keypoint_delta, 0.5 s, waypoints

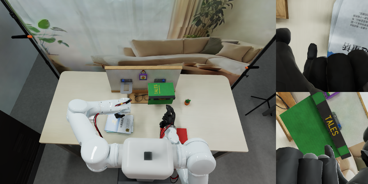R 178 1113 545, -24 -52 82, -19 -80 -57, 65, tips -27 -112 202, -23 -191 198, -20 -127 109, -5 -129 101, 11 -124 92. L -135 1209 584, 33 64 69, -50 74 -45, 37, tips -29 113 191, -29 158 187, -34 122 110, -15 126 104, -3 128 97. Camera 1277, -2 85 52, 100 2 0

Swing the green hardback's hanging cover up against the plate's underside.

R458478491514570510547536552t500500500i500500500 L500500499498504499502497503t501501500i501499500
